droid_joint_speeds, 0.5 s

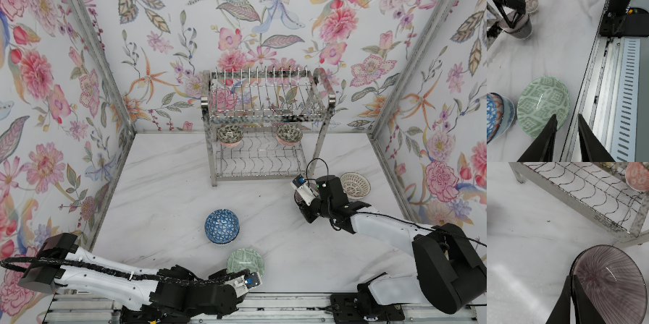R joints 24 77 35 -4 -5 -15, 312 -148 82, 59 36 -72, 62 -77 12, 5. L joints -98 51 23 -22 -27 -12, 40 55 92, 37 -63 -68, -93 -31 -21, 31. Camera -168 60 870, 65 -1 -76, -1 -100 0

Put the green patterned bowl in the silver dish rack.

[0.00, 0.00, 0.00, 0.00, 0.01, 0.01, 1.00, 0.14, 0.39, -0.01, 0.26, 0.02, 0.06, 0.66]
